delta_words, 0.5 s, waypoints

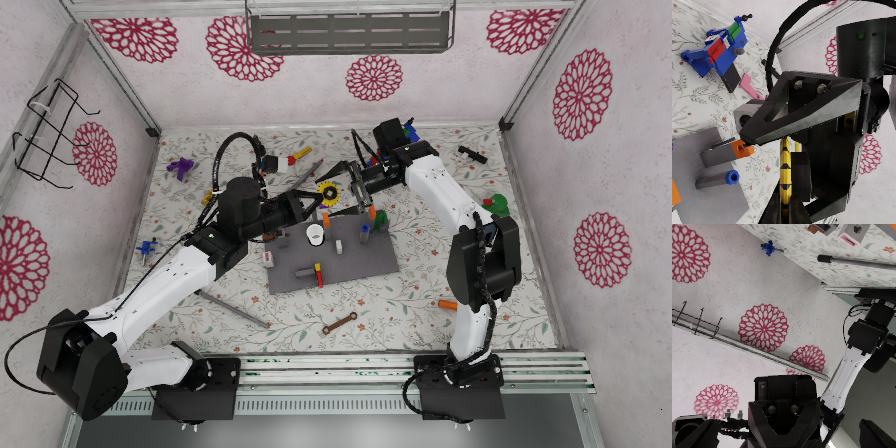R -28 667 391, -93 31 -22, 34 45 -83, 73. L -50 643 374, 78 32 54, 52 -81 -28, 6. Camera 905, -1 90 44, 100 2 0

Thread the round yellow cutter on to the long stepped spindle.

R right 2 up 13 tipaway 3 cw 1 tipright 1 open 1 L right 0 close 6
